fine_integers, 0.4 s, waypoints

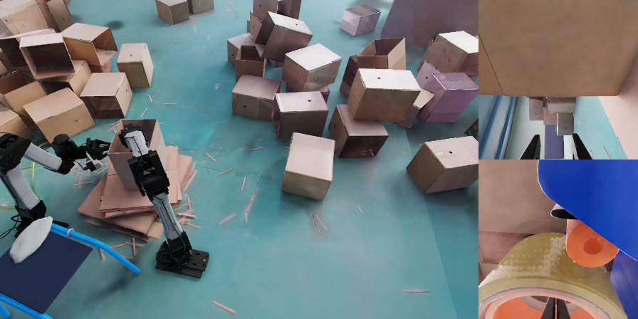R 290 -52 123, 3 8 -100, 27 -96 -7, 4. L 358 131 172, 44 -90 0, 0 0 -100, 28. Camera -362 -605 1079, 64 13 -76, 20 -98 1
28991,-5186,12341,-30356,-4165,-605,390,35808,13063,17184,-4543,19709,-19646,2827

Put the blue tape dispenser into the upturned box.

28762,-4190,18394,-29586,-3270,-888,364,35788,13061,17181,-4528,19711,-19654,2841
